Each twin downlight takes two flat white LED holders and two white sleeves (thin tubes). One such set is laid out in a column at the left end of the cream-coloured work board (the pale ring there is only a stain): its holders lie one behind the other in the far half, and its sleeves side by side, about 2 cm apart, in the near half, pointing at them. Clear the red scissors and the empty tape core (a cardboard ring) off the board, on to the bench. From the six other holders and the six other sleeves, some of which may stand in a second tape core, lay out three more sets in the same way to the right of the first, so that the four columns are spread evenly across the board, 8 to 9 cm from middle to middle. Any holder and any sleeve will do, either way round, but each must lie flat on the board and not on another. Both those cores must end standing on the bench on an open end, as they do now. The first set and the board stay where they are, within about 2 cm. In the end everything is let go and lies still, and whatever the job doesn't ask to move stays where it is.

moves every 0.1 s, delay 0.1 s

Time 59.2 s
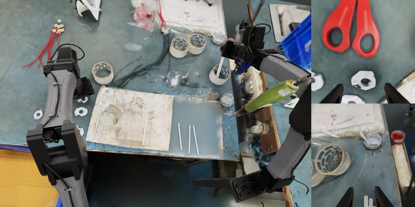C566 R600662391494570571598516492034 L444684330495599511590500545066

R501510492497500500500 L500527496495500499500
R502510492497500500500 L499524497495500499500
R502510492497500500500 L499524497495500499500
R502510492497500500500 L500524497496500499500
R502510492497500499500 L500524497496500499500
R502510492497500499500 L499524497495500499500
R502509493497500499500 L500524497495500499500
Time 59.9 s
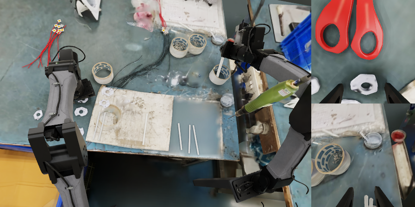C566 R599662390494571571598516493034 L444685330495599509590500545066

R502508493 L500524497495500499500
R502507493 L499524497496500499500
R502508493 L500524497496500499500
R502508493 L500524497495500499500
R502508493 L500524497495500499500
R502508493 L500524497496500499500
R502508493 L500524497496500499500
R502505495 L500524497496500499500
R501501497 L500524497495500498500
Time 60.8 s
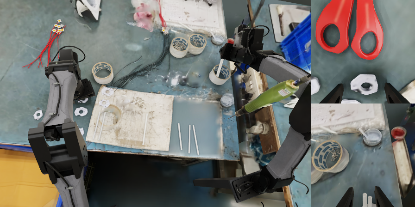C566 R600664389494572569598516493034 L444685330495599509590500545066

R501499499 L500524497495500499500
R501499499 L500522497496500499500
R501499499 L500521498496500499500
R501499499 L499521498496500499500
R501499499 L500521498496500499500
R501499499 L500521498496500499500
R501499499 L499521498496500499500
R501499499 L498484505504500500500
L497448512513500502500
L495448515513500503500
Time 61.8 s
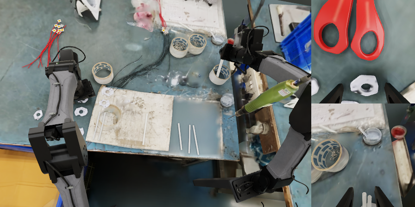C566 R600665389494572569598516493034 L444685330495599509590500545066

L493450517514499503500
L494485511506499501500
L496522504497499499500
L497531502495499498500
L497534501494500498500
